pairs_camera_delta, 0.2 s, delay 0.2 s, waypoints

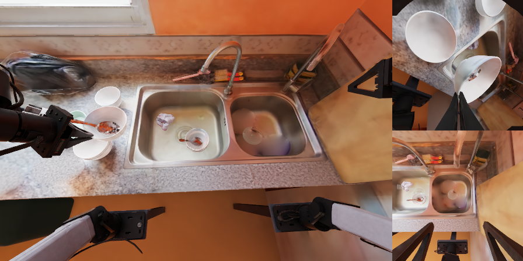R 396 -98 316, -4 -7 100, 100 -2 4, 92. L -299 13 393, 24 15 96, 48 -88 2, 4. Camera 748, 2 -44 -90

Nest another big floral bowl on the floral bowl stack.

R: position x=+0 y=+0 z=+0 | L: position x=-58 y=+15 z=-19 rotation rx=+3.4 ry=-0.9 rz=-9.4 grip=-4
